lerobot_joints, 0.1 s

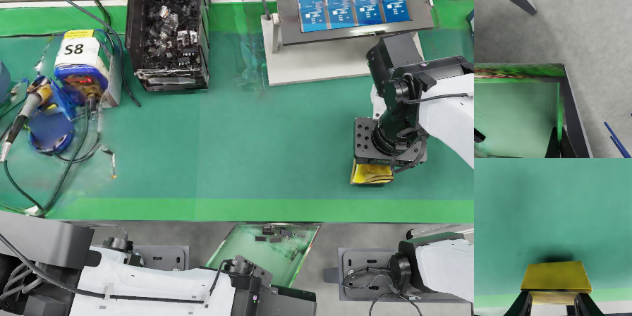R joints 12 80 42 -55 -1 16, 188 -188 43, -6 1 -100, -9 -100 0, 42. L joints -100 87 33 -36 -1 18, -31 36 -16, 3 0 -100, -88 48 -2, 3. Camera -4 2 712, 28 6 -96, 1 -100 -6
{"right_j1.pos": 11.7, "right_j2.pos": 80.1, "right_j3.pos": 42.4, "right_j4.pos": -55.3, "right_j5.pos": -0.8, "right_j6.pos": 16.4, "right_grip.pos": 45, "left_j1.pos": -100.3, "left_j2.pos": 87.1, "left_j3.pos": 32.6, "left_j4.pos": -35.9, "left_j5.pos": -1.2, "left_j6.pos": 18.3, "left_grip.pos": 3}

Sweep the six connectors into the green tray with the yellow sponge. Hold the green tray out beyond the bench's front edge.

{"right_j1.pos": 11.9, "right_j2.pos": 80.1, "right_j3.pos": 42.7, "right_j4.pos": -56.7, "right_j5.pos": -1.5, "right_j6.pos": 16.3, "right_grip.pos": 39, "left_j1.pos": -100.3, "left_j2.pos": 87.1, "left_j3.pos": 32.6, "left_j4.pos": -35.9, "left_j5.pos": -1.2, "left_j6.pos": 18.3, "left_grip.pos": 0}
